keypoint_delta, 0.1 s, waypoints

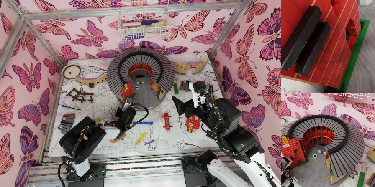R 168 518 253, -45 34 83, 88 0 48, 88. L -111 842 329, -8 51 86, 92 38 -13, 0. Camera 869, -1 90 44, 100 1 0

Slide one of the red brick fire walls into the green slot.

R500500500504500502496500498 L510493510507496503507497503
